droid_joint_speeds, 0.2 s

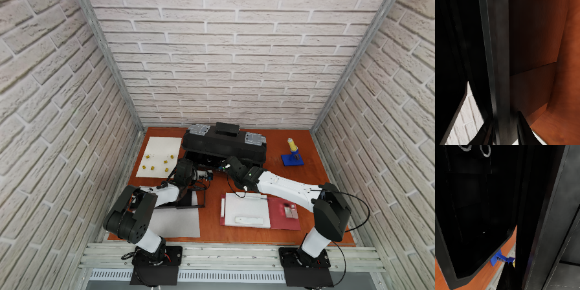R joints 51 98 72 -29 52 -47, 360 -74 178, 82 -22 -52, 53 -3 85, 0. L joints -21 90 34 24 -7 86, 393 176 95, 83 -19 -52, -51 11 -85, 24. Camera -118 60 895, 63 0 -78, 1 -100 1

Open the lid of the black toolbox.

[-0.16, 0.09, 0.35, -0.10, -0.07, -0.19, 1.00, 0.01, 0.00, 0.00, 0.00, 0.01, 0.01, 1.00]
